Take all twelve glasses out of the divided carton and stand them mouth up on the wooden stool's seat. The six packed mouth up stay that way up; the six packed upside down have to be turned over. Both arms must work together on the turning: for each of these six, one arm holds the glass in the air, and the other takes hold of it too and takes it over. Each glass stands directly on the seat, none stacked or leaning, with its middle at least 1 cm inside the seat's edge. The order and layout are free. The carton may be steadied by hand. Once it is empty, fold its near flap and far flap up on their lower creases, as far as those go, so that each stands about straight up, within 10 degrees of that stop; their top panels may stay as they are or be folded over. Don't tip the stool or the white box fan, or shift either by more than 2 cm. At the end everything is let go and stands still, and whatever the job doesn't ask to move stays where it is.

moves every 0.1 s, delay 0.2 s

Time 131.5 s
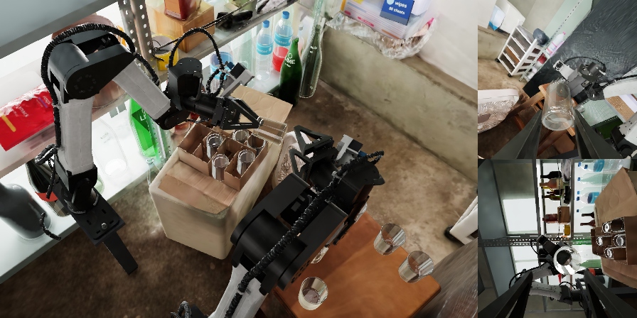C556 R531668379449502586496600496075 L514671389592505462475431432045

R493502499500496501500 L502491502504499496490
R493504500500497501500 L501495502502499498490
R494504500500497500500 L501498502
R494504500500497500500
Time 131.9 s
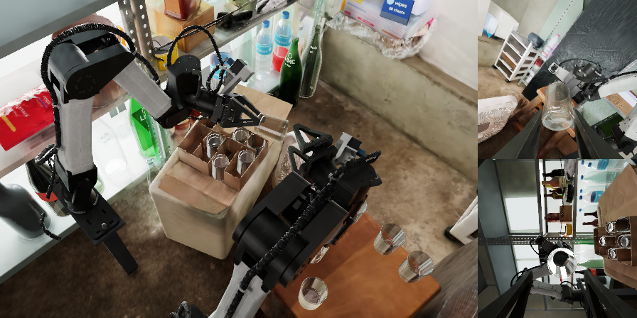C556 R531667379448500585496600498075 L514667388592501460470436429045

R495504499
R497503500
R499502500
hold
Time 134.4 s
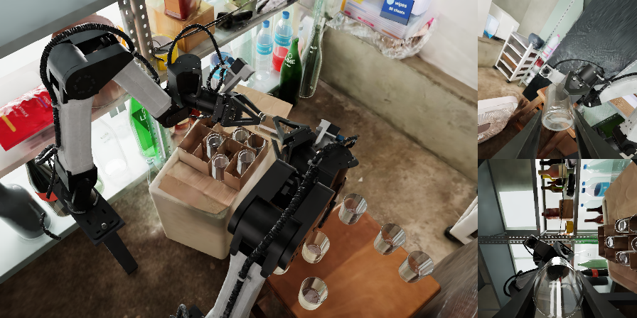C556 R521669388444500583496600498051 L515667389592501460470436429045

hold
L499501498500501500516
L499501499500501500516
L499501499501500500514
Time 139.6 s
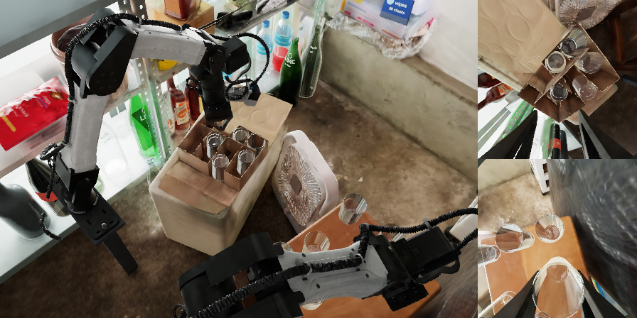C556 R580688307544588519535502406051 L488705418509600503521501402059

R507515500501501497490 L484535491496496509500
R506514499 L485535491495496509500
R504515499 L485535490495496509500
R503515498 L485534490494496509500
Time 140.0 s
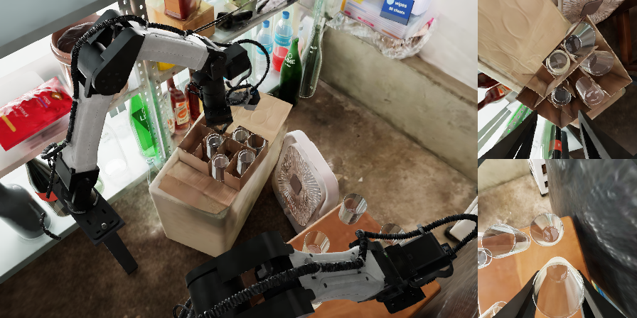C556 R581692307546587519535502406051 L487710419507600504521503402059

R502515498 L484533489494496509500
R502515498 L484532489494496509500
R502512498 L483531489494496509500
R502509498 L483529488494496509500
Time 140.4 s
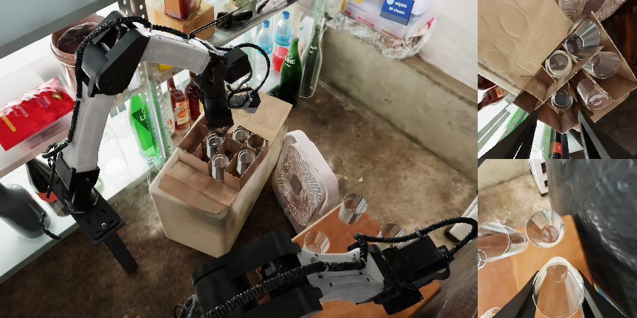C556 R582695308547586519535502406051 L488713419507600504521503402059

R502507498 L483526488494496509500
R502507498 L483525488494496509500
R501506498 L482525488494496509500
R501503498 L482525488494496509500
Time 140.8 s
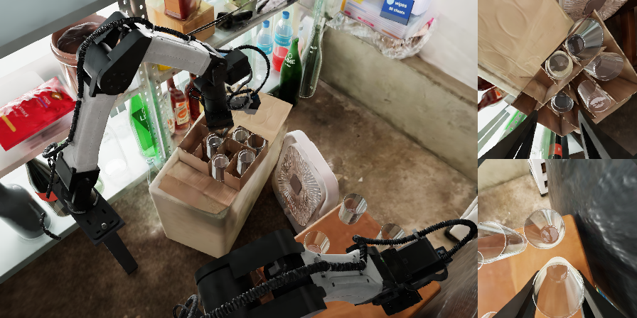C556 R582697308547586519535502406051 L488714419507600505521503402059

L484522489495497509500
L489513493497498506500
L495503497499499503500
L497499498
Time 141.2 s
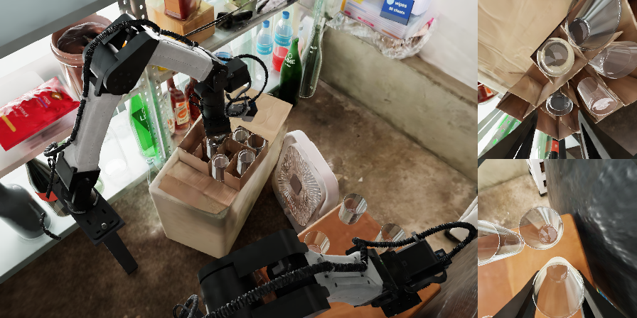C556 R582698307548586519535501406051 L485720417501600501524501403059

L497498498
L498498498
L498498498
L498498498
L498498498
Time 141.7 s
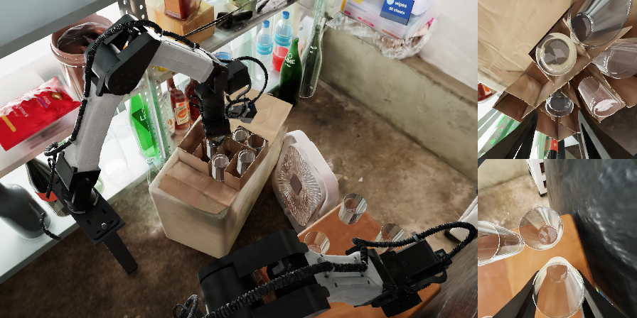C556 R582698307548586519535501406051 L484721417500600501525501403059

L499498499
hold
hold
hold
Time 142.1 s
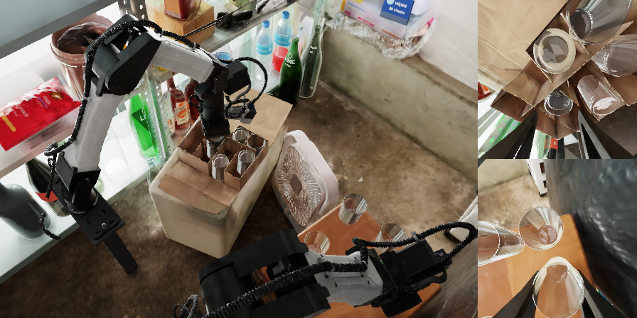C556 R582698307548586519535501406051 L484721417499600500525500403059

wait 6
R499503500 L500501500
R499505500 L499503500500502499500
R499506500 L499507500
R501505500 L501508501
R503504501 L504509504
R503503501 L506511505502501497500
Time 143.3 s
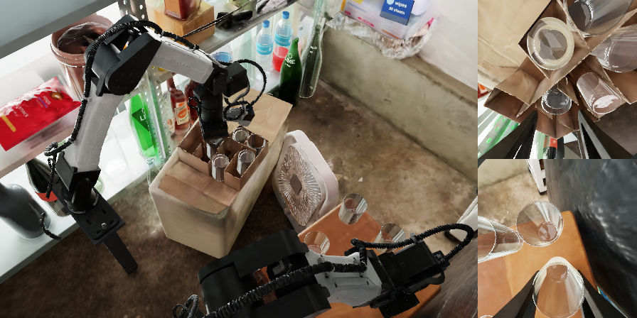C556 R581699307547586519534502406051 L482722415497600499524500403059

R503503501 L506513506502501497500
R503503501 L505515505
R503503501 L505515505
R503503501 L505514504
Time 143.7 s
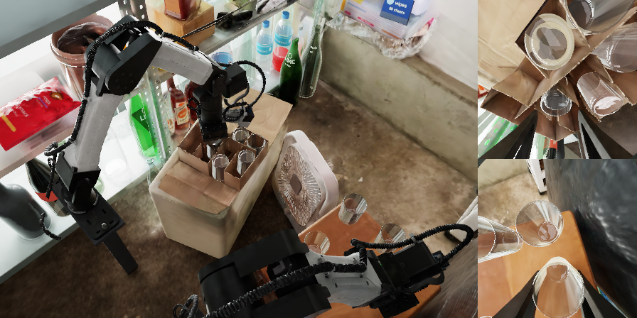C556 R581699307547586519534502406051 L482722415498600499524500403059

R502503501 L504514504
R501503501 L503513503
R500503500 L503513503
R499503500 L503513502
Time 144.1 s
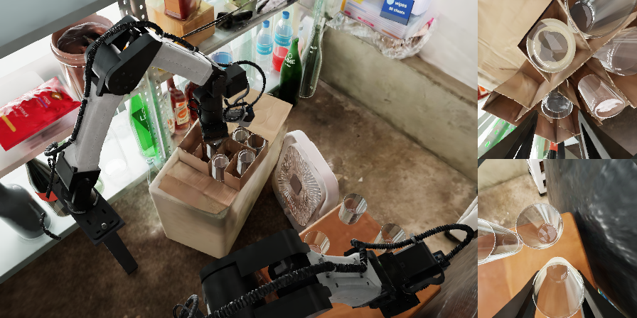C556 R582699307548586519534502406051 L483723416499600500524501403059

R499503500 L502513502
R499503500 L502511502
R499503500 L502506502
R499503500 L502502502
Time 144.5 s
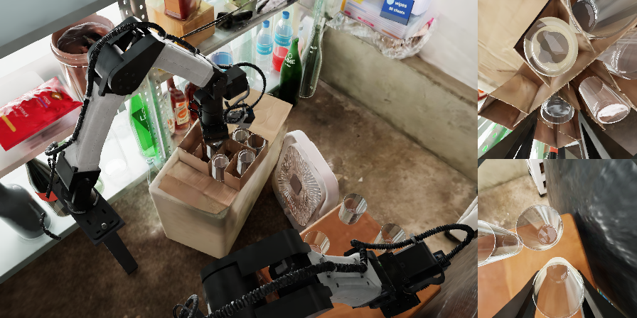C556 R582699307548585519534502406051 L483725416499600500524500403059

R498503500 L502499502
R499502500 L500499501
R499503500
R498503500
